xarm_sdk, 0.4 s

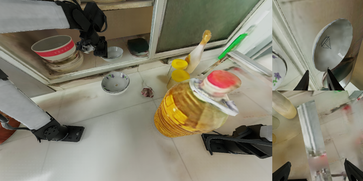R 271 -573 324, 48 -4 -88, -3 -100 3, 92. L 443 237 194, 56 6 -83, 82 9 57, 29. Camera -20 6 459, 56 6 -82, 6 -100 -3
right.set_servo_cartesian([270.6, -572.8, 324.2, 178.0, -28.7, -0.7])
right.set_gripper_position(850)
left.set_servo_cartesian([442.5, 237.2, 193.8, 145.6, -0.2, 96.2])
left.set_gripper_position(272)

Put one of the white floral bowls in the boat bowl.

right.set_servo_cartesian([270.7, -572.8, 324.2, 178.0, -28.8, -0.7])
left.set_servo_cartesian([437.4, 235.8, 181.7, 147.6, -0.7, 95.6])
left.set_gripper_position(282)
